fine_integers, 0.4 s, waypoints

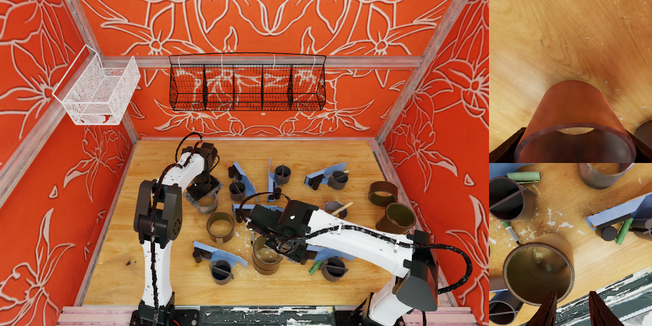R 167 -51 146, 18 -8 -98, -49 -87 -2, 33. L 395 215 51, -1 2 -100, 71 -71 -2, 85. Camera -126 68 894, 64 0 -77, 0 -100 0
16666,-5071,14626,29960,-7818,3010,3260,39479,21455,5086,-28863,-11916,-31,8521

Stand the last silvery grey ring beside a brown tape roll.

15847,-4338,13768,29767,-7837,2605,3164,39760,21084,4646,-28983,-11967,-143,4541
